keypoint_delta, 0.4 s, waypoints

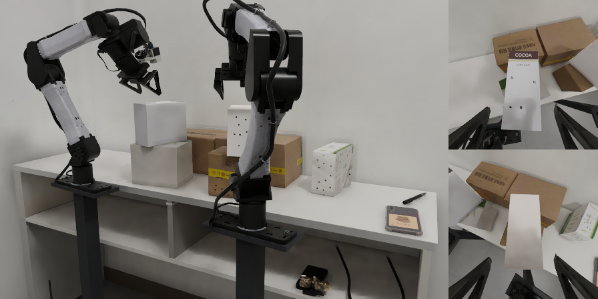R 44 67 1064, 4 76 65, 100 0 -7, 92. L -242 61 1223, 44 75 49, 74 1 -68, 92. Camera 370, 0 20 98, 100 0 0

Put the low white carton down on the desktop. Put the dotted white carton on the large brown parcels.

R503567523499499501499501500 L503568508500501490507501498
